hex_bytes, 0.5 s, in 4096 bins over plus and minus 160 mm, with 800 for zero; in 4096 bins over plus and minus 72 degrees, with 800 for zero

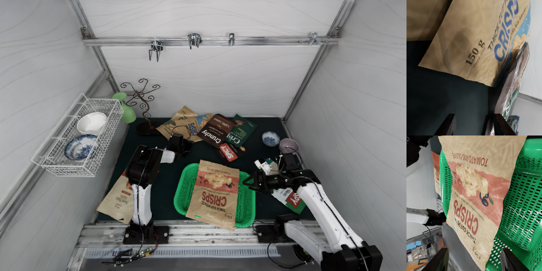R 202 701 297, -78 61 13, 61 79 -2, 52. L -75 843 620, 42 58 70, 36 -81 45, 37. Camera 885, 0 77 64, 100 0 0

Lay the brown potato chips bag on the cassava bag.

80080080080080080065E7BD8258FA7AA7DA7D1924
